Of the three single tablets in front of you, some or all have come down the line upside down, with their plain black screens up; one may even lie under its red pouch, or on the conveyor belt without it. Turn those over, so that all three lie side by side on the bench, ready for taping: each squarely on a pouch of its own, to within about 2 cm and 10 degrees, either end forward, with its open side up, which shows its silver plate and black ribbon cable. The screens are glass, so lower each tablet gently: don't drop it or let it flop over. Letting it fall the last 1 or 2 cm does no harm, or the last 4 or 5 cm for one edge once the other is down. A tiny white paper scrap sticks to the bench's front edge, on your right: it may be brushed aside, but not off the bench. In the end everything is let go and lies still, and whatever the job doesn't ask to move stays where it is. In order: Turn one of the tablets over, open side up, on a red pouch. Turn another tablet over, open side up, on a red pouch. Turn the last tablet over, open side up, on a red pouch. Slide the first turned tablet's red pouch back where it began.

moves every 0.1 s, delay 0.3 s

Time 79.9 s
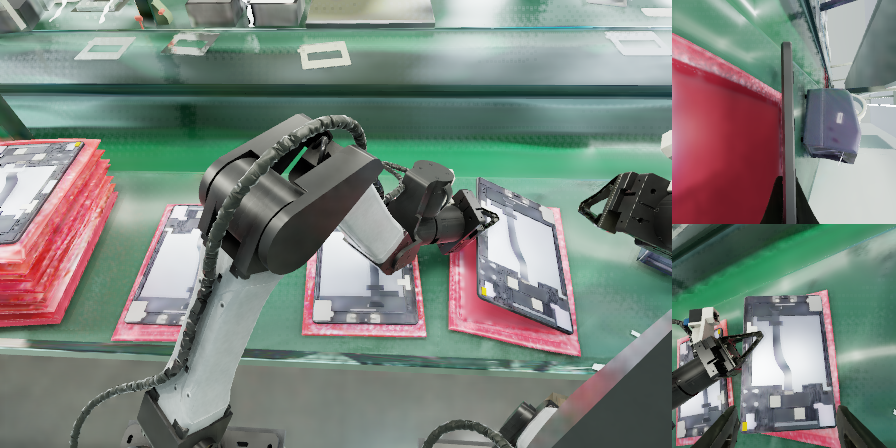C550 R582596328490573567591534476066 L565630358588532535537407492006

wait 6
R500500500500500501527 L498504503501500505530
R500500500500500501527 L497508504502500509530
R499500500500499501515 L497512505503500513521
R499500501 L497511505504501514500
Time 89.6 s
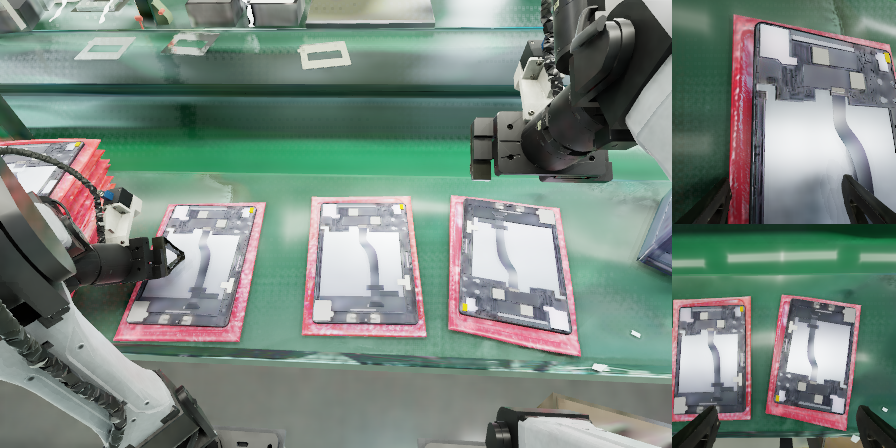C550 R553585338503585552600501493093 L422640348526577559596472495080

L522506488492498493500
L510504492494497497500
L501502495496497500500
L494498496496497501500
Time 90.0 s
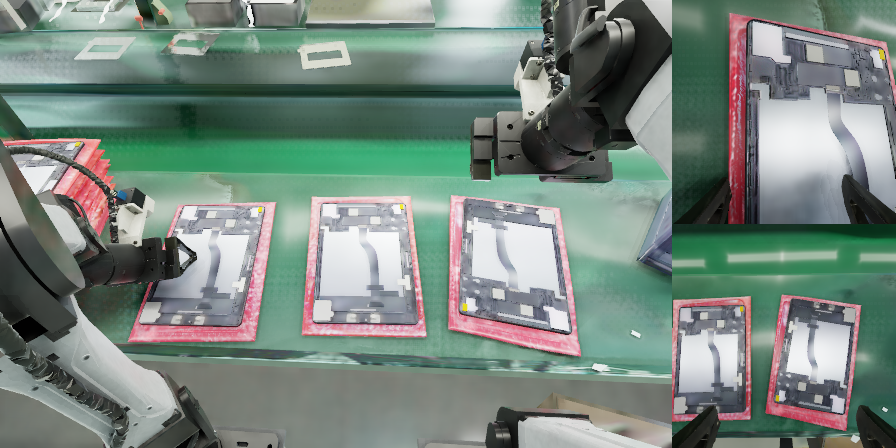C550 R553585338503585552600501493093 L427639347527577558595471494080

L489494496496497501500
L487483496496497501500
L485473497496497502500
L489474500498499503500
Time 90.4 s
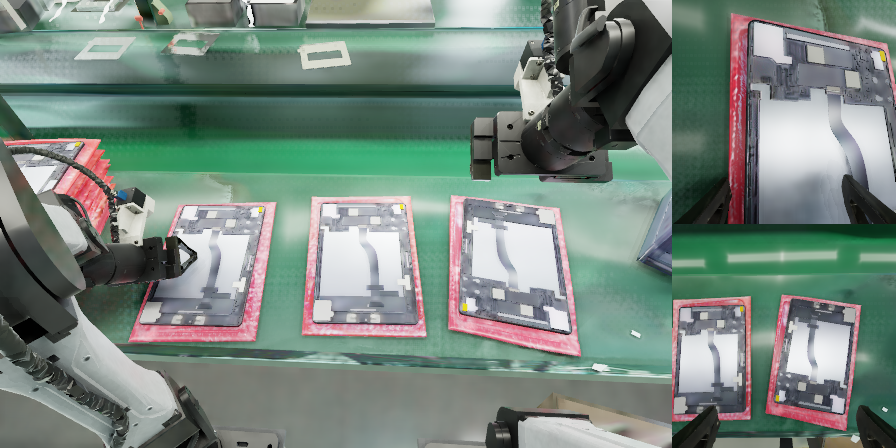C550 R553585338503585552600501493093 L428639347527577558595470495080

L493480501499500503500
L497489499
L497492499
L495492501500499503500
